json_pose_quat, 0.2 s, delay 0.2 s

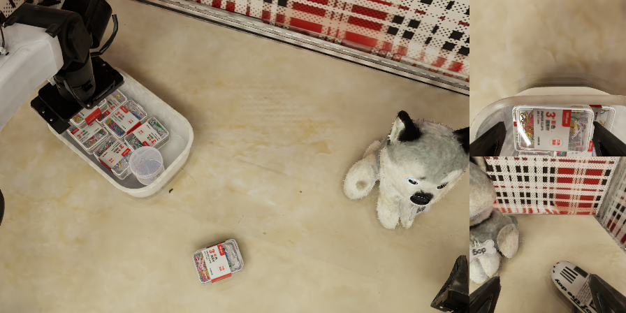R 381 -303 113, 98 -3 -21, -2 -100 4, 90. L 457 391 59, 5 22 -97, 92 -38 -4, 86. Camera 150 -1 782, 39 14 -91, 33 -94 0
{"right": {"position": [0.381, -0.303, 0.113], "rotation": [0.022, 0.779, 0.004, 0.627], "gripper": 0.090}, "left": {"position": [0.457, 0.391, 0.059], "rotation": [0.078, -0.826, -0.551, -0.084], "gripper": 0.086}}

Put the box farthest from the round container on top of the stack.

{"left": {"position": [0.463, 0.392, 0.047], "rotation": [0.068, -0.822, -0.556, -0.098], "gripper": 0.084}}
